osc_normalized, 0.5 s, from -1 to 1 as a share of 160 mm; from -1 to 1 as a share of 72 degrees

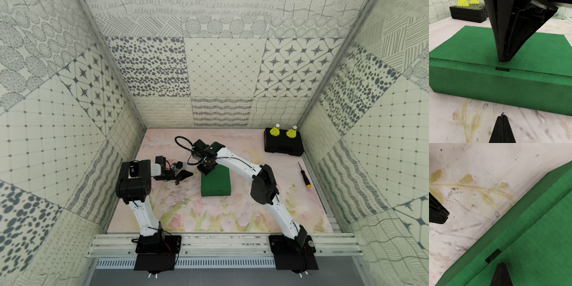R 343 101 83, 16 18 -97, 74 -67 0, 0. L 331 184 58, 16 -96 -25, -98 -17 2, 0. Camera -94 53 859, 63 0 -77, 0 -100 0

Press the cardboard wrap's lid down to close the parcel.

[0.046, 0.032, 0.326, 0.049, -0.045, -0.006, 0.12, -0.004, 0.081, 0.084, -0.001, 0.003, -0.001, -0.22]
